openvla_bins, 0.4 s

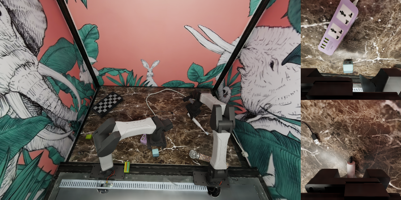R 342 147 980, -15 58 80, 87 -30 39, 21. L 41 311 764, 3 64 77, 99 -11 5, 63. Camera 852, 1 -65 -76

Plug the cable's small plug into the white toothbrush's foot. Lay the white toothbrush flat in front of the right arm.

127 128 127 128 128 128 157 123 145 145 125 123 132 222
